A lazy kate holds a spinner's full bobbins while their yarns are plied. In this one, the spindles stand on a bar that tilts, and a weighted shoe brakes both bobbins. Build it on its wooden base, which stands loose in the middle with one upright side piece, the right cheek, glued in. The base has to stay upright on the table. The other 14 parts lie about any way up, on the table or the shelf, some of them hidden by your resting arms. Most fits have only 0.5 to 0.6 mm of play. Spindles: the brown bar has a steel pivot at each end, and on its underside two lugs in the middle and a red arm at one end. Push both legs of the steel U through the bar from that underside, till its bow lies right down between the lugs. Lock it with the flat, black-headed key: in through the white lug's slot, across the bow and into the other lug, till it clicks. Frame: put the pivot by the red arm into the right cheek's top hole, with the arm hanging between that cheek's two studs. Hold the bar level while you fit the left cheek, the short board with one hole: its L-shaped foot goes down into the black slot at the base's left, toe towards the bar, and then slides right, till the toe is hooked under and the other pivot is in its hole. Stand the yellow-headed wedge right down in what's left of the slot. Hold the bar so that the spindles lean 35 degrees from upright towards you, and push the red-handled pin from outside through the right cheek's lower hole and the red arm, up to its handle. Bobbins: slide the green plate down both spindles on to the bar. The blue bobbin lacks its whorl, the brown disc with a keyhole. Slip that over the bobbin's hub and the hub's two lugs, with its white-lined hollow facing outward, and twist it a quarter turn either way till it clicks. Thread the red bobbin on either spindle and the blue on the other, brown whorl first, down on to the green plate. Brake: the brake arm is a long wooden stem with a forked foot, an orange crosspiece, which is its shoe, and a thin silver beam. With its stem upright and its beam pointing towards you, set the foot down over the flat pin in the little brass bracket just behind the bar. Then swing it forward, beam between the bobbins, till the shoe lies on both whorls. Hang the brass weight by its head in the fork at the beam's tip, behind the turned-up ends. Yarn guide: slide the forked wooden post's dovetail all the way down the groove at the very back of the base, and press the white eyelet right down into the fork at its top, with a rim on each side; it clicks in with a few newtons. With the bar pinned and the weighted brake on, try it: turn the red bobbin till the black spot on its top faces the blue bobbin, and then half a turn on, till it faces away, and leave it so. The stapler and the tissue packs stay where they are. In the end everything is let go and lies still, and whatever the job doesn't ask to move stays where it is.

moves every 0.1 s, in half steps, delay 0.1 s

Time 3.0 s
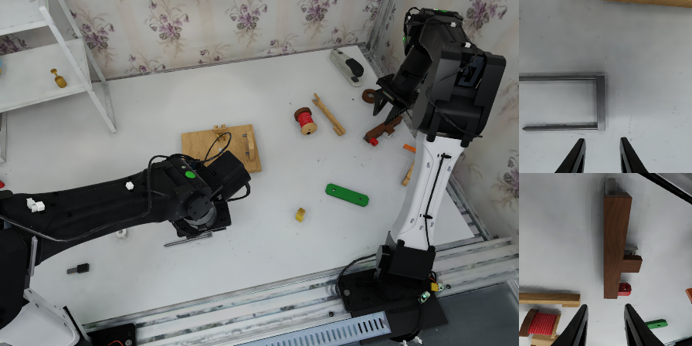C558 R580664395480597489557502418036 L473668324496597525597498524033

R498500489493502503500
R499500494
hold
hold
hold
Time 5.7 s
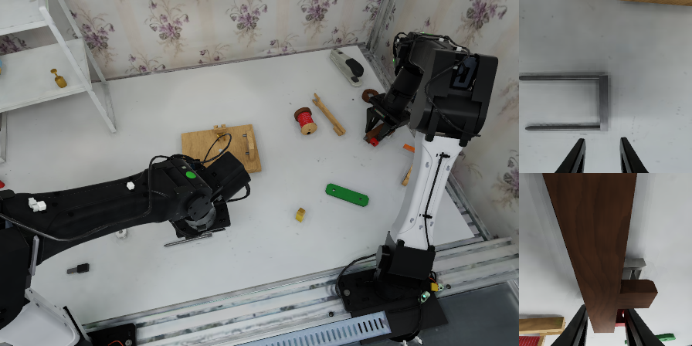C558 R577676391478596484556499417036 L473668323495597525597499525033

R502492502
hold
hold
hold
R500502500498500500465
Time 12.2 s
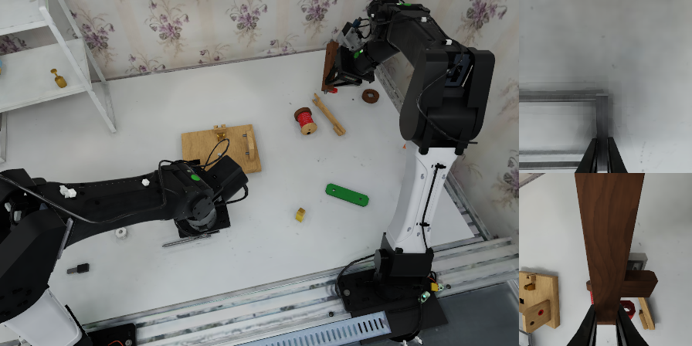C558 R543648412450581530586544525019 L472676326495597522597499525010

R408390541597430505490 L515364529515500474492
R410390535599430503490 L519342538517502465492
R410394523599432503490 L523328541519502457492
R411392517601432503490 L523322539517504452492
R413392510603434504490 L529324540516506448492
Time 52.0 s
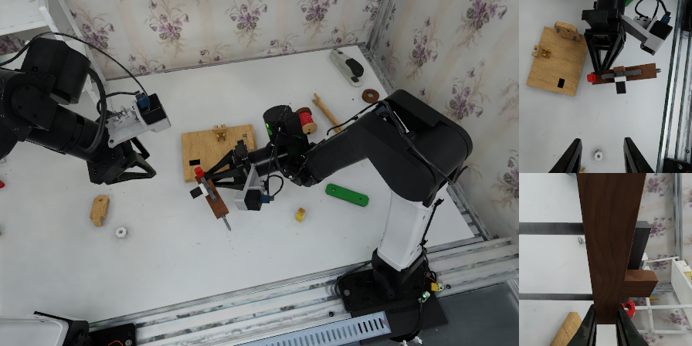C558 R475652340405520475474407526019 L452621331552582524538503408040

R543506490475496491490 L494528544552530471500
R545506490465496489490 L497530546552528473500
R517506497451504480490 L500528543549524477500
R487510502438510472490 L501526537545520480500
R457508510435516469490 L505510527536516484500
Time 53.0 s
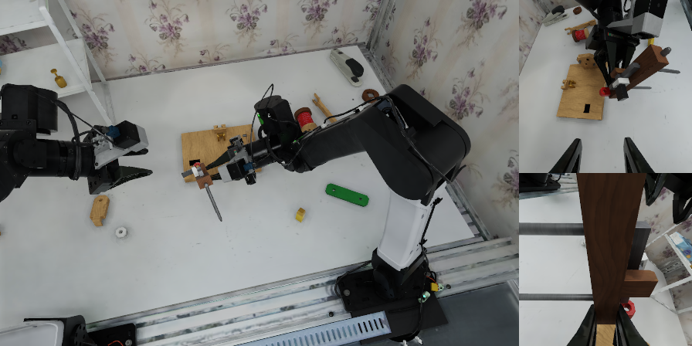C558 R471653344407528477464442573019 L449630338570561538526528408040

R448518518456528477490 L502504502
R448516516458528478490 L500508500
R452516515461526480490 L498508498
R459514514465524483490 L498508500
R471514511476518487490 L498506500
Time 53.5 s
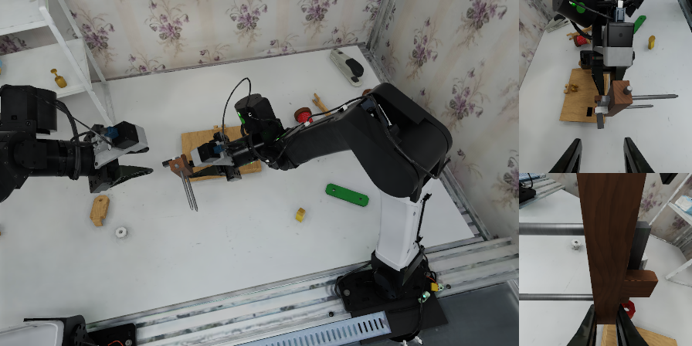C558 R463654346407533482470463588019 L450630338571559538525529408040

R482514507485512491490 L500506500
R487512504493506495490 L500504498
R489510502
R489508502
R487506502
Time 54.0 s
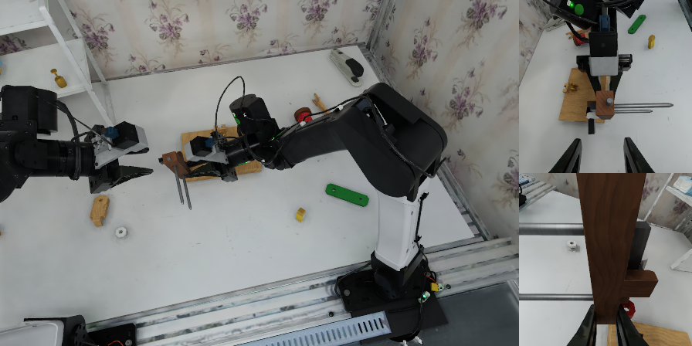C558 R462655347408536484474473593019 L450630338571560538526528408040

R490504500
R494502501
hold
hold
hold
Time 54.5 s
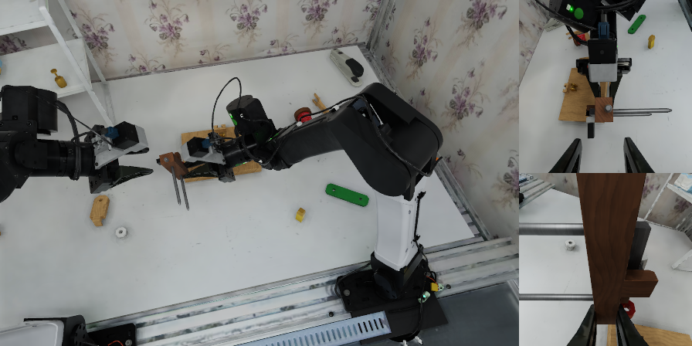C558 R460656347408536485474473593019 L450630338571560538526528408040

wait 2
L511508504
L521516508498500500500
L518514510
L517512516
L515508519
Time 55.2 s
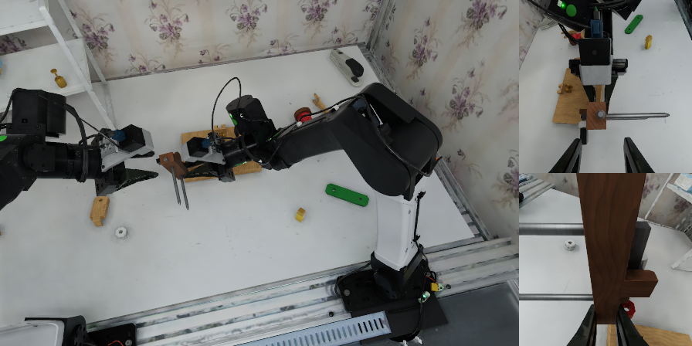C558 R460656347408536485474473593019 L452633338571560536525526407040

L517510520
L511506516
L509504518
L511504518
L515508519
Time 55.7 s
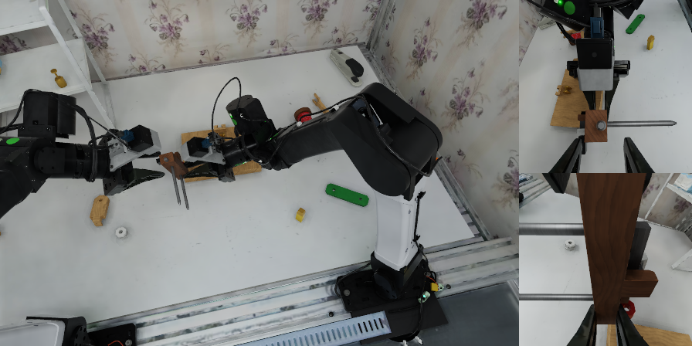C558 R460656347408536485474473593019 L454635339571560536525526407040

L515510517
L509504516
L505500515
L502496513
L502498511
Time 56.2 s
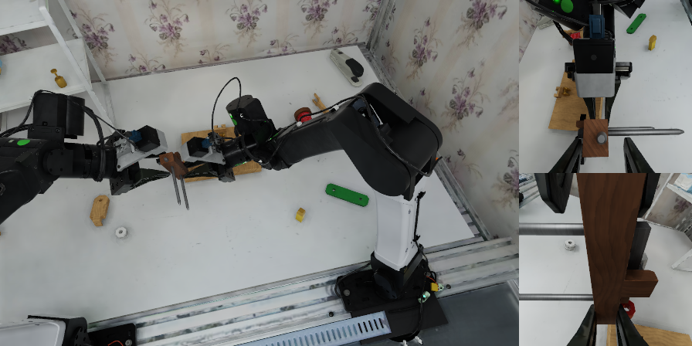C558 R460656347408536485474473593019 L456636340571560536526526407040

L502498511
L502498511
L502498509
L501498504
L502498502
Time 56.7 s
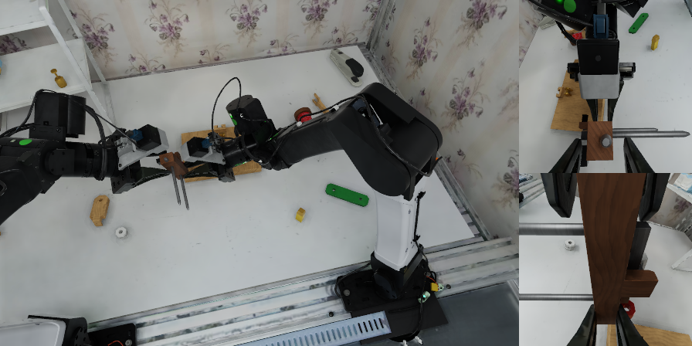C558 R460656347408536485474473593019 L456636341571560537526527407040

L500498502
hold
hold
hold
L500498500500500500460
L500498500500500500460
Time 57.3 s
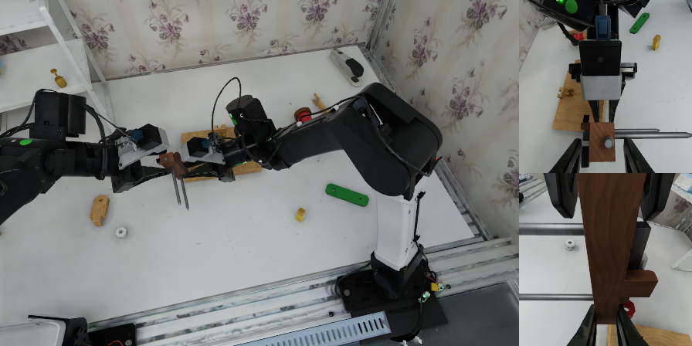C558 R460656347408536485474473593019 L456636342571560538526527407030

L500498500500500500482
L500498500500500500482
L500498500500500500482
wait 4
R500500498502500500514
R500500498502500500510
R500500500500500500508
hold
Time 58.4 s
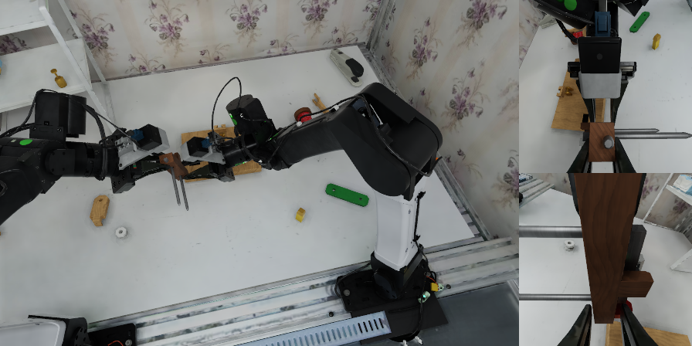C558 R460655348408536485474472592029 L456636341570561538526527407019

L502496502
R503504496 L502496502
R502504498 L502496502
R502504498 L502496502
R502504498 L502496502
R503504496 L502496502
R502504498 L502496502
R502504498 L502496502
R502504498 L502496502
L502496500
hold
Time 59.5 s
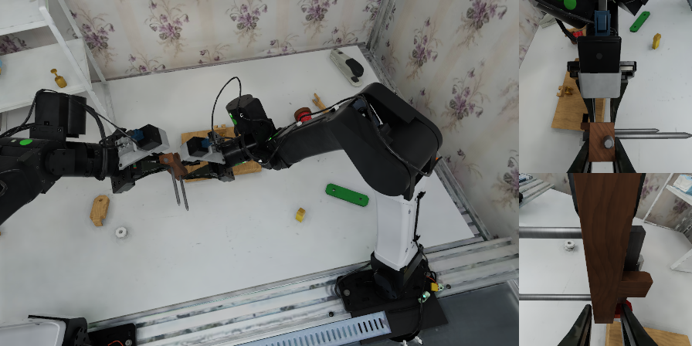C558 R460655348408536485474472592029 L456636342570561538526527407019

hold
hold
hold
R518494503500500500540 L491498504496492499490
R535490509500500500540 L479498512492484498490
R538486505499504496540 L466494520484468497490
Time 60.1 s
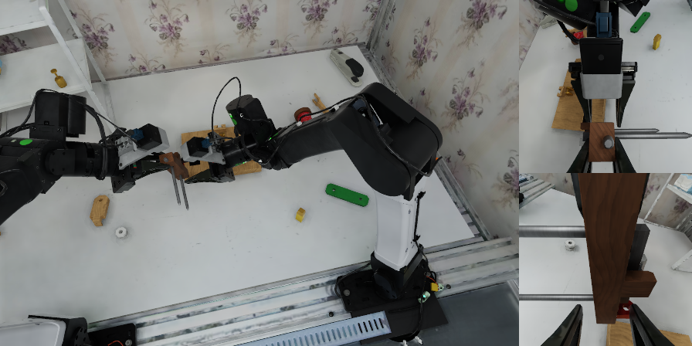C558 R461656347408536484473473592056 L456636342570560538527526407019

R536480505499510496525 L454490528478458496490
R523476496501512494516 L436488535473442495490
R515482495500516492500 L428488537469434494490
R511490498498522487500 L416490535463422491490
R508496500497526485500 L408488531461416488490
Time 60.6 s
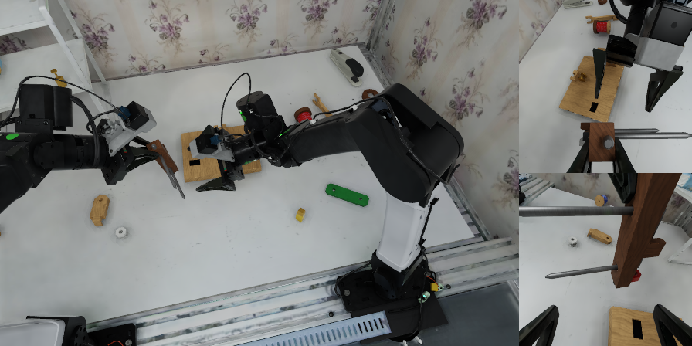C558 R466653348409540489478475594091 L448633348561563548555511417019

R507496495495530483500 L401484530462410485490
R509496496494536480500 L397480525465406483490
R517492497494548476500 L396476521469404482490
R525490497495558475500 L395474516473404481490
R543486498495576475500 L392470510478402477490
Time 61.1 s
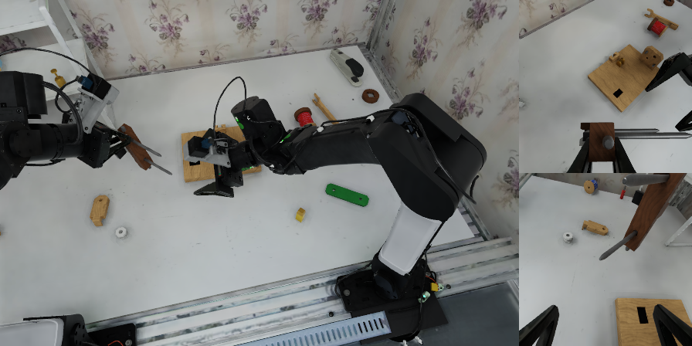C558 R467652343414550503491479597091 L432630354540568561589488456019

R561484502497590475500 L389466505480400476490
R586478509499600482500 L388464501485400475490
R604472518505608487500 L389460497489400473490
R612458530502610498500 L402456503496406469490
R613446538502610509500 L414452512503408464490
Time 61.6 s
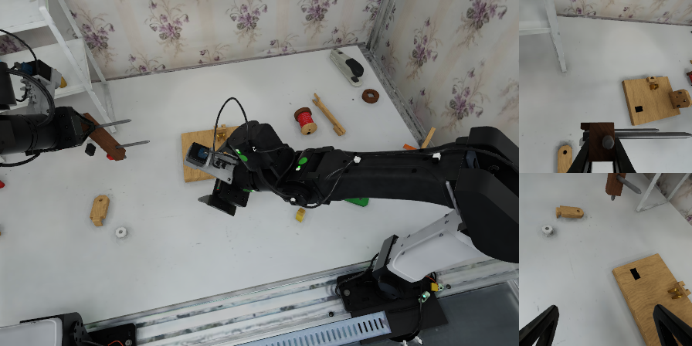C558 R478646338430559541534477591091 L415625356516570569594468510019

R583428555485602526500 L487454544515450462490
R553418563470592537500 L553456571528486463490
R524402566460582549500 L606458586537518466490
R508388563454574558500 L640460588541540467490
R511400557450570560500 L651462570543548470490
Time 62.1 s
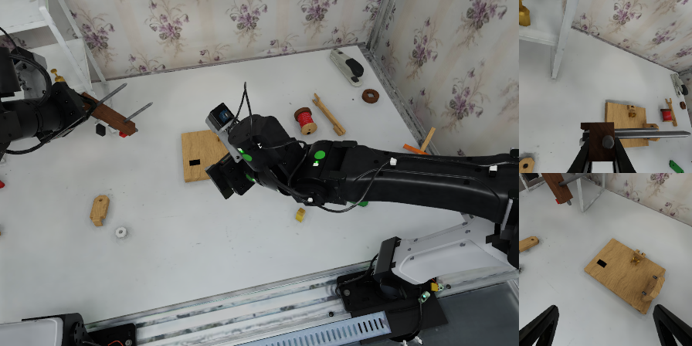C558 R484628346444555562576503565091 L427619366527558577583445512019

R517412550448566557500 L653462554543552470490
R519420540446562557500 L646462532540552471490
R520420534448558557500 L639458521538550473490
R521428529451554554500 L615462508533542478490
R522436525456550549500 L596466500530536481490
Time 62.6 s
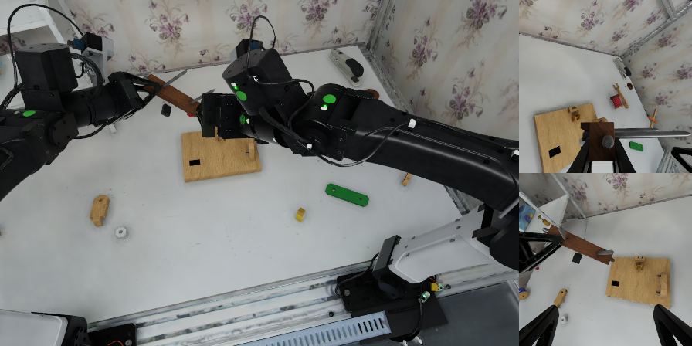C558 R485609354447555565584547528091 L456615372563535569568432473019

R521452520462542539500 L572474496525526487490
R519462518469536533500 L554480496520520490490
R516478513480526521500 L530488502514510492490
R512488511489518512500 L511492504511504496490
R508492510495512507500 L498498508507498497490
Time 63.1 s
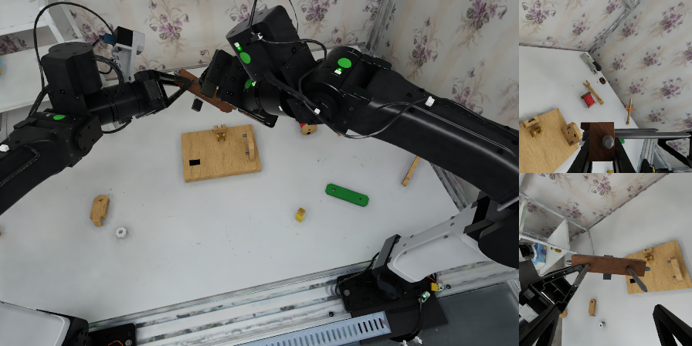C558 R486603356449558564577564504091 L467611370575524561558430457019

R508490512499510506500 L497502507504496499490
R506488511501508504500 L495506507504494501490
R506486513503508505500 L492508509504494501490
R504486511504506503500 L492508509502494502490
R504488511504506503500 L494504509502494502490
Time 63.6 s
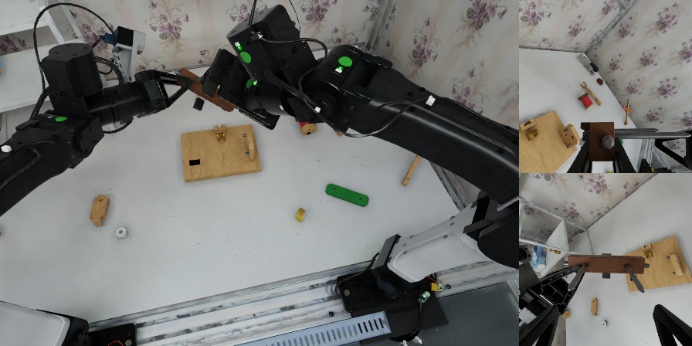C558 R487603356449558563575566500091 L468611370576523561556430456019

R504492509 L495500507
R503496507 L495498503
R501498504 L498500502
hold
hold
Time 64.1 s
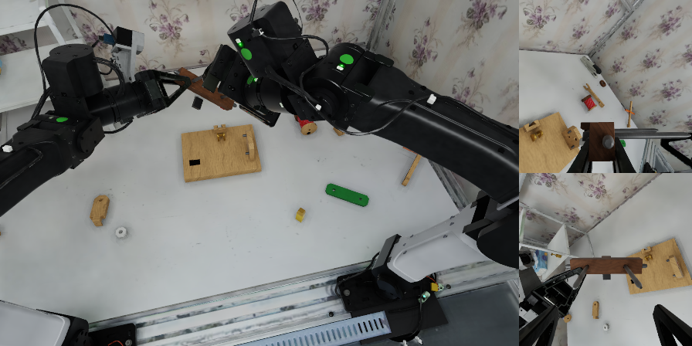C558 R487602357450557565575566499091 L467611371574523563558431457019

hold
hold
hold
hold
hold
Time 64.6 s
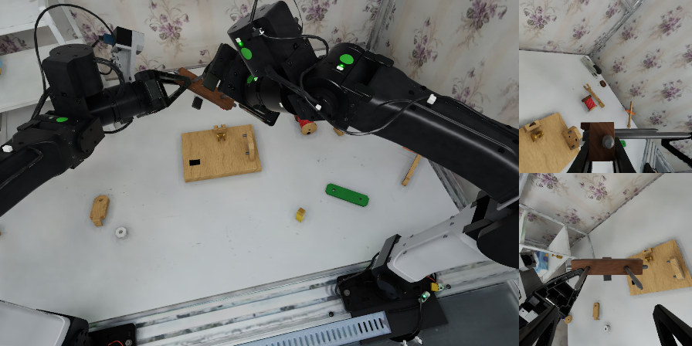C558 R487601357450557565575567499091 L467611371574523563558431457019

hold
R498510508498498498500
R497518516
R490524522
R484526521
R478530520498494498500
R478532518498492498500
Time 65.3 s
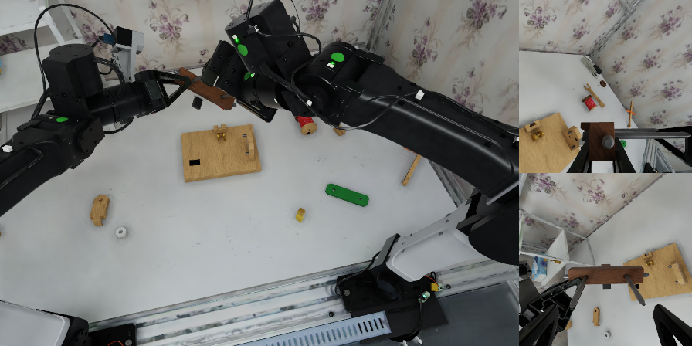C558 R486603361451557567574567498091 L467611371574523563558431457019

R478532518498492498500
R478532518498492498500
R476530518498492498500
R479528514498494498500
R484524511498494498500
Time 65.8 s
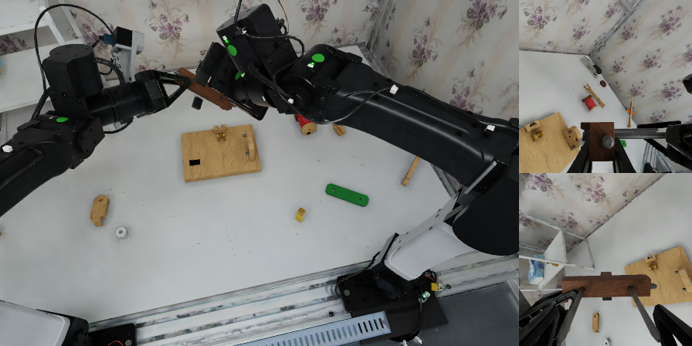C558 R483607366451557566575567498091 L467612371574523563558431457019

R489518504500494498500
R491516504500494498500
R491518506498494498500
R488524508499494496500
R488526510499494496500
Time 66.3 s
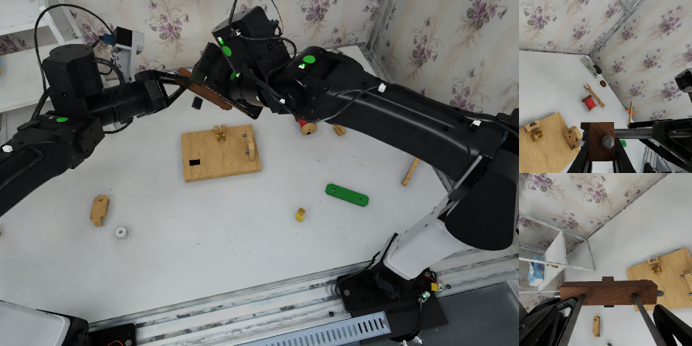C558 R481609368451556567574567498091 L467612371574523563558431457019

R491520504498492498500
R494514501498494498500
R496512497498494498500
R497514495498494498500
R497514495496494497500
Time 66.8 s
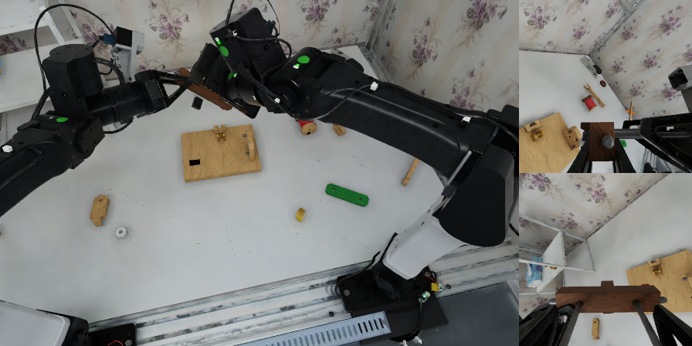C558 R480610370451556567574567498091 L467612371574523563558431457019

R497514495497494495500
R499514496497494495500
R501512496
R503510496
R503506496
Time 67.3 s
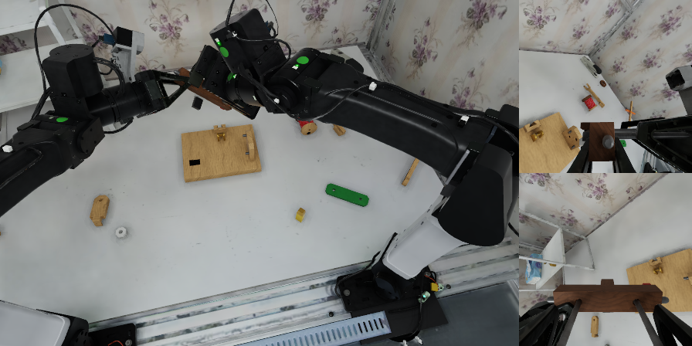C558 R479611369450557565575566500091 L467611371574523563558431457019

R502504498
R502504498
hold
hold
hold
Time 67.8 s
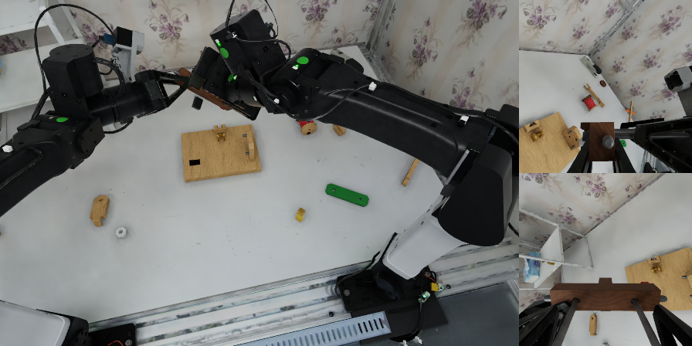C558 R479612369450558564575566500091 L467611371574523563558431457019

hold
hold
R500498500502500500460
R500498500502500500460
R500500500500502500460
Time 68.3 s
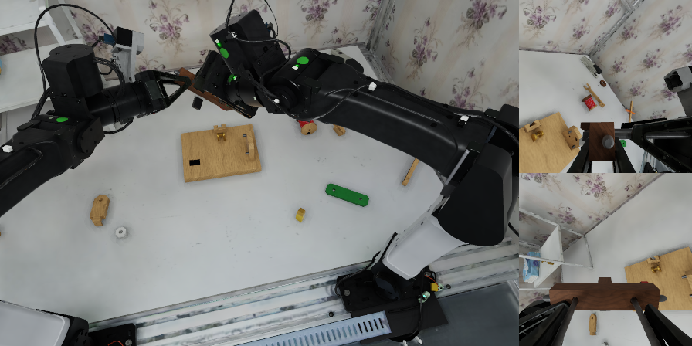C558 R479612369450558564575566500072 L467612371574523563558431457019

R500498500500502500460
R502498502502502500460 L500496500
R502498502502502500460 L500496500
L500496500
L500496500
L500496500
L500496500
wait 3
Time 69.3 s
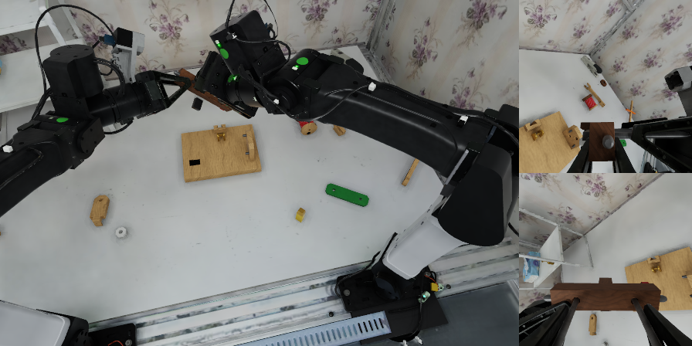C558 R479612369450558564575566500072 L467612371574523563558431457019

hold
hold
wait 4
L500496500502500498514
L500496500500500498510
L500496500500500498508
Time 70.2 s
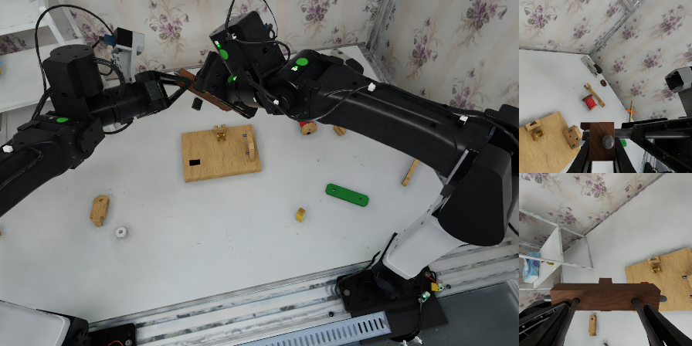C558 R480613369451558565576565500072 L467611371574523563558431456024

R494492497 L500506502
R494492497 L500508502
R494492497 L500506502
R494492497 L500508502
R494492497 L500506502
R494492497 L500506502
R494492497 L500506502
R494492497 L500506502
R496492497 L500506502
R496492497 L500506502
R496494497 L500506502
R496494499 L500506502
R496494499 L500506502
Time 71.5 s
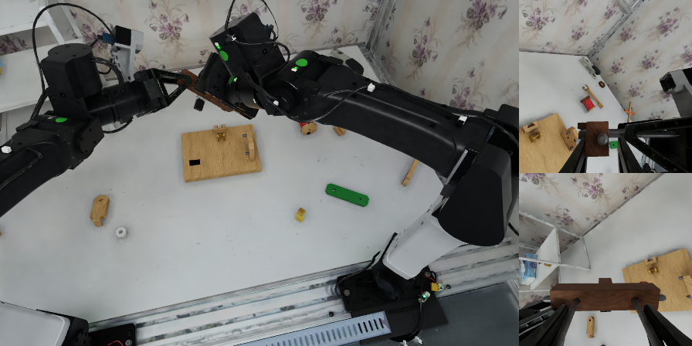C558 R480613369451558565576565499072 L467611371574522563558431456029

R498494500 L500506502
R498496500 L500506502
L500506502
L500506502
L483500491
R500500502 L467496479
L459496468500500502500
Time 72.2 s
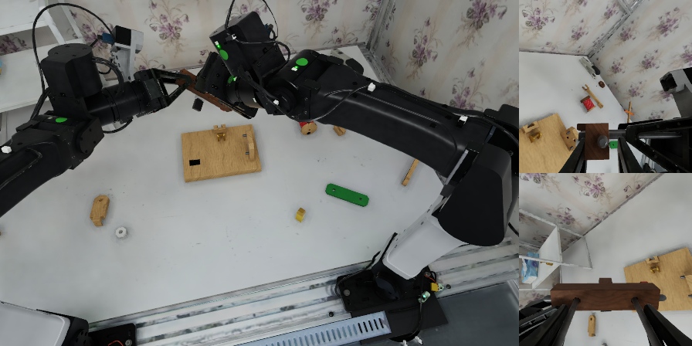C558 R480612369451558565576565499072 L467611371574522563557431456029

L453492460501498504500
R496518499502498492490 L456492455504500511500
R490534498503496484490 L458498453503502515500
R486566497506494469490 L443518438505502525500
R482596499507492454490 L429536425506502534500
